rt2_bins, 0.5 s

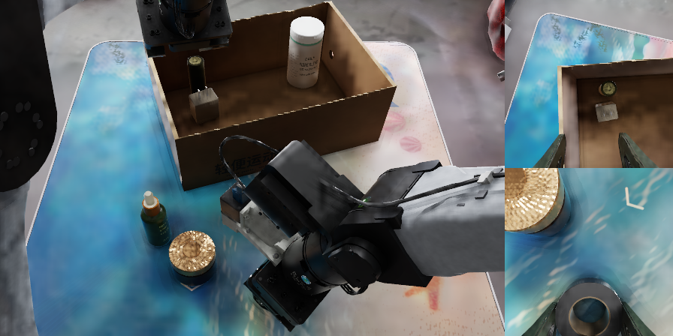R 182 -10 16, 25 30 -92, 77 -64 1, 57. L 454 117 148, 47 18 -86, 29 -96 -5, 51. Camera -81 21 554, 63 0 -78, 1 -100 0

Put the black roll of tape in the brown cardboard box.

0 134 135 154 136 121 129 135 128 128 128 128 128 128 111
